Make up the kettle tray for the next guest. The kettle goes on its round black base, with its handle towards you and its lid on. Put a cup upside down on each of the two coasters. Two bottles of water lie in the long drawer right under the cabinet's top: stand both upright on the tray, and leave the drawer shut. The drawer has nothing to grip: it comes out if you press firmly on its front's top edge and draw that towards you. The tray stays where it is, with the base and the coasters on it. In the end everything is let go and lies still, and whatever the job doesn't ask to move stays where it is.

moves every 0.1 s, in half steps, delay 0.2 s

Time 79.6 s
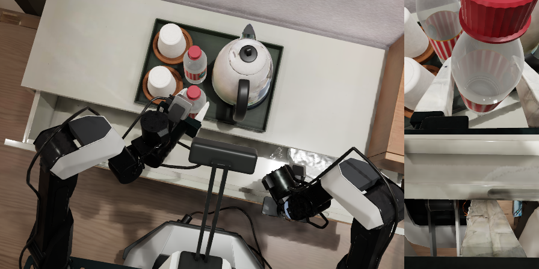C581 R555834250500600498598500479000 L500794317549544575584500445057

R518498590524506495500 L510502527509500494490
R520498590524504495500 L506506517505498495490
R517498584522504496500 L506502511505498493490
R516498576518506496500 L506494509505500493490
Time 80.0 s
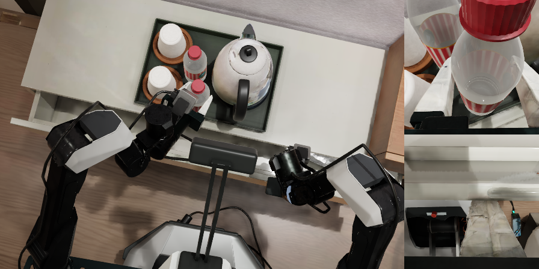C581 R559834267504599513598499479000 L502800322550542576583502445057

R513498565516504497500 L506492507505500495490
R513498553512502500500 L503492505
R510498539508502500500 L503492505
R509500533506502499500 L501492504
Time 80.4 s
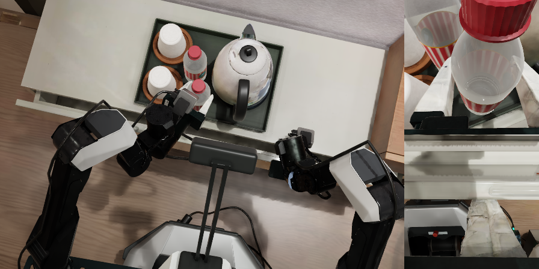C581 R561834278506598521597499478000 L503800322550540576583501445057

R506500527 L501490504
R506500527 L501490504
R505498525 L501492504
R505498524 L503494504
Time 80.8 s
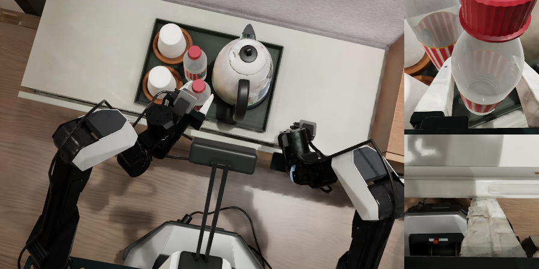C581 R563833283506597523597499478000 L503800323550540577583501445057

R505498524 L500494502
R505498525 L500494502
R507498523 L500494502
R505498524506504501500 L500494502
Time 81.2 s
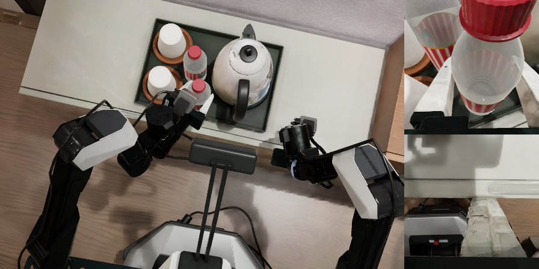C581 R563833284506597522598499478000 L503800323551539577583501445057

R504498522506504501500 L500494502
R504496520506504501500 L500494502
R504494520508504498500 L500496502
R504494520508504498500 L500496502
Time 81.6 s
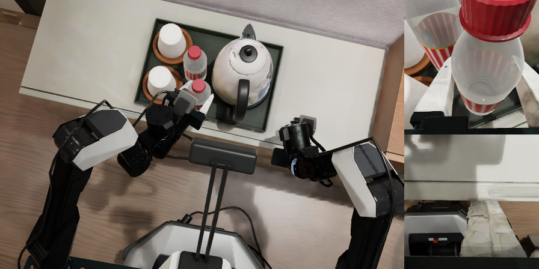C581 R563834284506598521598499478000 L503800323551539577583501445057

R504496520506504499500 L500496502
R504496520506504499500 L500496500
R504494520508504500500 L500496500
R504494518508504500500
R504494518508504500500
R504494520506504499500
R504492520506504499500
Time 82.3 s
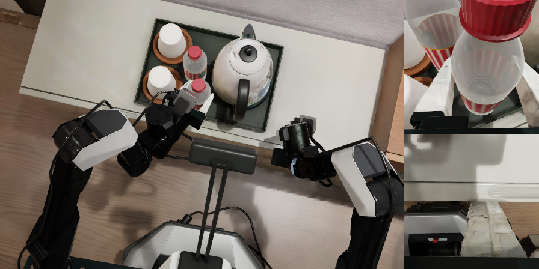C581 R563835284506598521598499478000 L503800323551539577583501445057

R504492520506504501500
R504494518508504500500
R504494518508504500500
R504492518508502500500
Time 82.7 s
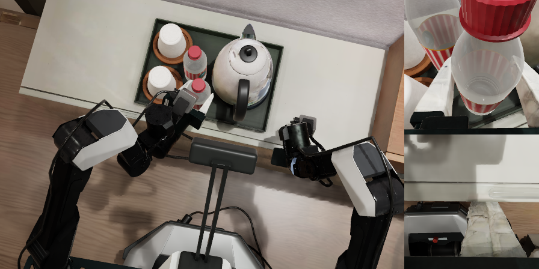C581 R563835284506598521598499478000 L503799323551539577583501445057

R504492520508502498500
R504492520506504499500
R501480494510504498500 L500504500
R498466470512504500500 L500508500
